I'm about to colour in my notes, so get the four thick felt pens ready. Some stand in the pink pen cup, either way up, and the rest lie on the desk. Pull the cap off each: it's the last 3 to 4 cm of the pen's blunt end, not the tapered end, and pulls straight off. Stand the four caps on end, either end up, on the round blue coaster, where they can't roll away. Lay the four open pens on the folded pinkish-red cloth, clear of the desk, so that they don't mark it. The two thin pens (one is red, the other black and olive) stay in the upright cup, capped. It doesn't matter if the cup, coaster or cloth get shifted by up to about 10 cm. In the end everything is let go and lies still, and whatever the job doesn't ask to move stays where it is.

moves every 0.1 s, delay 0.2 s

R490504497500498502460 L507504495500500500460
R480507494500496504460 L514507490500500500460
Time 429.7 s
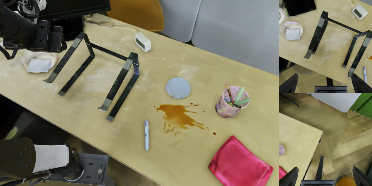C561 R662596325508590542599497488092 L440595341504588548600500491092

R467510491501492508471 L523511484500499500467
R459507489504489511489 L527511481502497501485
R458506489505489513495 L526511481502496501493
R459505490504488514500 L524513480502494501500
R461505492503488514500 L524515481501493500500
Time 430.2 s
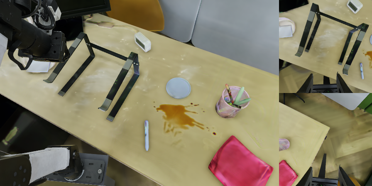C561 R652601321497591541600504498042 L451601335507589545599499487039

R461506493503487515500 L525516480501493500500
R470502495503490512500 L515510488502492500500
R471501494504490512500 L515511488502492500500
R469501493504489512500 L518514487502492501500
R465503491503487514500 L524518483502493500500
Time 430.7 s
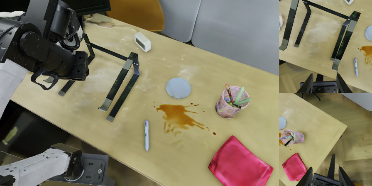C561 R642605318479589540598518509042 L462608327506589544599499488038

R473500493503489511500 L515511490503492500500
R473500494504488511500 L514512490503491500500
R471501493504487512500 L518514488503491500500
R467502491504485514500 L523520484502492500500
R474499493504488511500 L515513492503492499500
